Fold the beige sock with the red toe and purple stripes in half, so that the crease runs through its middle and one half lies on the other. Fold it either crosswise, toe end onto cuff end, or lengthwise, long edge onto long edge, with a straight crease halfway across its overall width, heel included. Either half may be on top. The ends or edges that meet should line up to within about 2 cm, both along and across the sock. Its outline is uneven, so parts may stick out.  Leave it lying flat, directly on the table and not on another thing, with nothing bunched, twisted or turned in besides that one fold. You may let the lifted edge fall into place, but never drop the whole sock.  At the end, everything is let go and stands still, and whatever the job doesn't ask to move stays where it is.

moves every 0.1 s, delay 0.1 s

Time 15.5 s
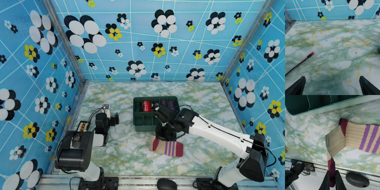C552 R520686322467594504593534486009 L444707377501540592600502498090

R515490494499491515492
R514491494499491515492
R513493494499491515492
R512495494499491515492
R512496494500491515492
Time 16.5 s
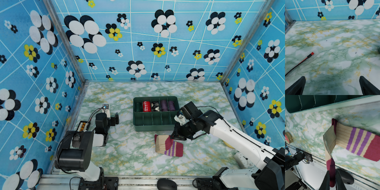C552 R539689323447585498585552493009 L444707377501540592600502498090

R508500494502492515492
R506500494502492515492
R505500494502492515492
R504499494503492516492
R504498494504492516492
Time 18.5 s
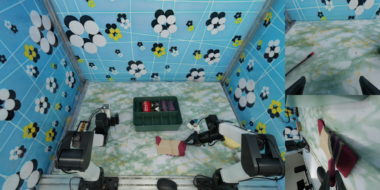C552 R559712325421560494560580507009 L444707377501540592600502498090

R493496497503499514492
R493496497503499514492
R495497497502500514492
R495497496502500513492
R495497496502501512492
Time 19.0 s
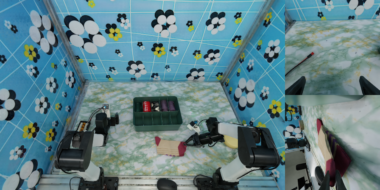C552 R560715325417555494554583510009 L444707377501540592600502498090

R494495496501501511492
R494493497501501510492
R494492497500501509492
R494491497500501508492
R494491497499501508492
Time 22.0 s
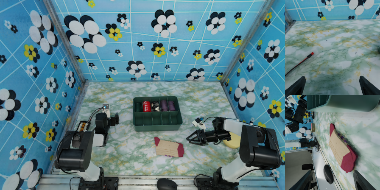C552 R563703327411546498545588512074 L444707377501540592600502498090

R508467490497497498516
R507465490497497499511
R504476490497497499506
R502488489496498499500
R500499489496498499500
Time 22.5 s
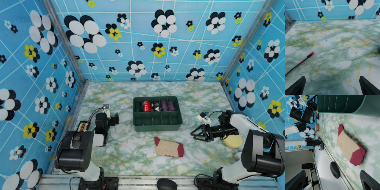C552 R566691327411545498545589513089 L444707377501540592600502498090

R501501491497498498500
R501502493498498498500
R501502494499498498500
R501502495
R501502496
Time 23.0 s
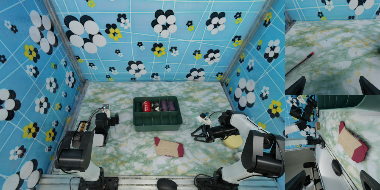C552 R566691325411546496546588511089 L444707377501540592600502498090

R501502497
R500502498
hold
hold
hold
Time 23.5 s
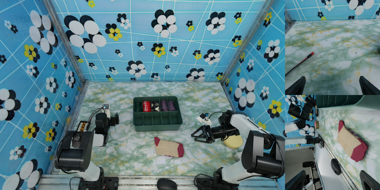C552 R566692324412547495546588512089 L444707377501540592600502498090

hold
hold
hold
hold
hold
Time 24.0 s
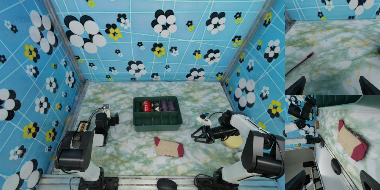C552 R566692324412547495546588511089 L444707377501540592600502498090

hold
hold
hold
hold
hold
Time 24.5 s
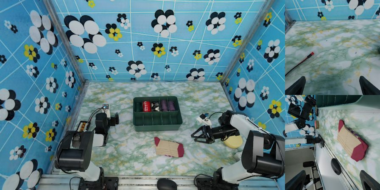C552 R566692324412547495546588511089 L444707377501540592600502498090

hold
hold
hold
hold
hold
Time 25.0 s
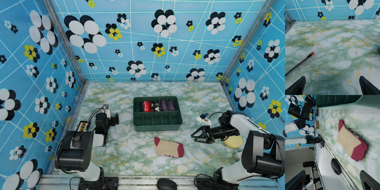C552 R566692324412547495546588511089 L444707377501540592600502498090

done
